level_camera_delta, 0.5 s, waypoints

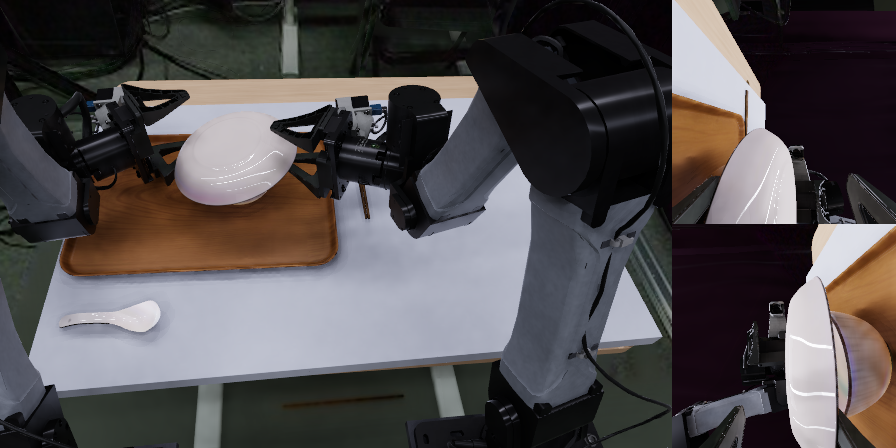R -48 445 457, -93 13 35, 13 99 -4, 57. L -190 464 515, 80 0 59, 0 -100 0, 89. Camera 564, 4 80 59, 100 -5 0

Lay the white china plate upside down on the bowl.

R502505493498497499499 L500500500500500500501
